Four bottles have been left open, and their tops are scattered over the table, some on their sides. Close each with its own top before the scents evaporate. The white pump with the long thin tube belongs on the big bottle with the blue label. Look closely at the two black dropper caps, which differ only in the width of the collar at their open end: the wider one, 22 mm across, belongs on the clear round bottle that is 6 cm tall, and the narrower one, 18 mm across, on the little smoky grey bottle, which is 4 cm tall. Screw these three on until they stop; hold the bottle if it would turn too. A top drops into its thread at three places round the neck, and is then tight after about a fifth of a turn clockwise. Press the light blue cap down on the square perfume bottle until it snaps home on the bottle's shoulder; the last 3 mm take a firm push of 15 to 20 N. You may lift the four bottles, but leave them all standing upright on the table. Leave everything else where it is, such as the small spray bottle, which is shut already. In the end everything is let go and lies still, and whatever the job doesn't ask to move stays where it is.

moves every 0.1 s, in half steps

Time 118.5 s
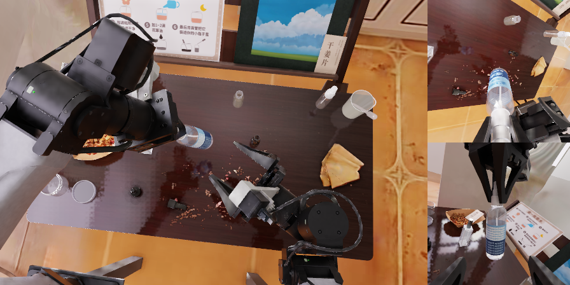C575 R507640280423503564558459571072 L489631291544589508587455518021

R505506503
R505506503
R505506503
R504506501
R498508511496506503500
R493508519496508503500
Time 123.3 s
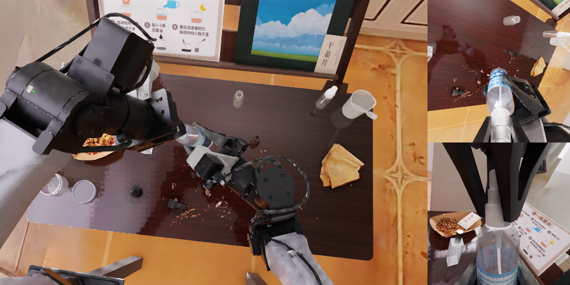C575 R492644294425504566560461570037 L489631291545589508587454518021

R498490500502498502494
R498490502502498502494 L500500500521538505500
R498490502502498502504 L500500500540576510500
R498490502 L500500500557608513500
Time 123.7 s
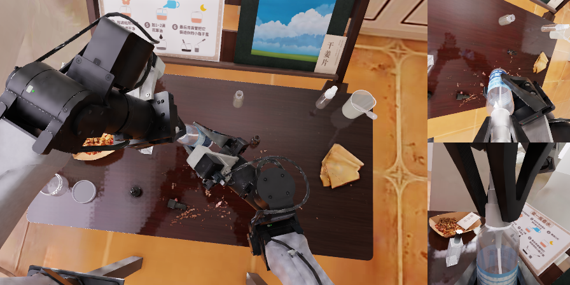C575 R492644294426504567560461570037 L489631291545589508589455500021

R498490500 L500500498567626515500
R498490498 L500500498572638519500
R498492498 L502500498576646520500
R497492496 L502502498580648519500
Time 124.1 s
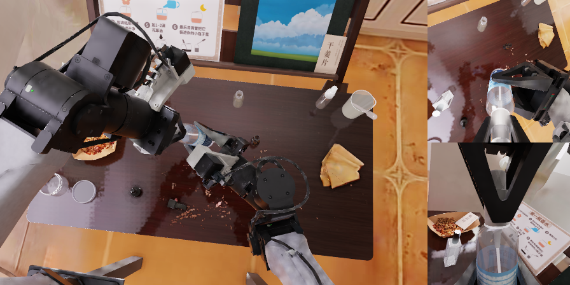C575 R492644295426504567561460569037 L489631291545589509573469439021

R497492496 L500502498580650519500
R495492497 L500502498561614516500
R495492497 L500500498540576512500
R495492497 L502500498524544508500
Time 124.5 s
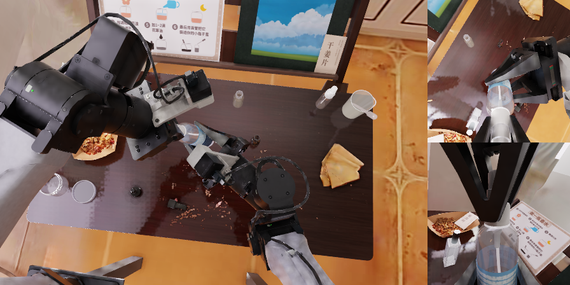C575 R492644295426504568561460569037 L489631291545589510537491408021

R495492497 L500500498515530506500
R495492497500494502530 L502500498511522504500
R495492497500494502530 L502500498509518505500
R495492497500496502518 L502500498507512503500
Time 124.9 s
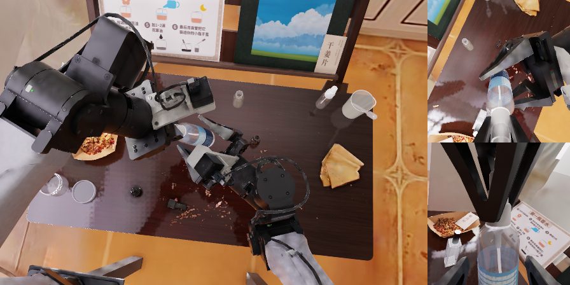C575 R492644294426504567561460569065 L489631291545589510530495405021

R497492496 L502500498505508503500
R498492498 L502500498502506502500
R498492498 L502500498502506502500
R498492498 L502500498502506502500
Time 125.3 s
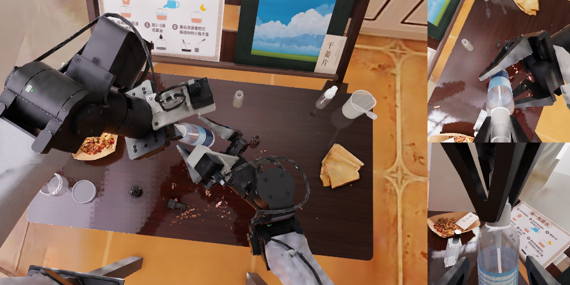C575 R492644294426504567561460569066 L489631291545589510529496404021

R498492498
R498492498
R498492498
R498494498
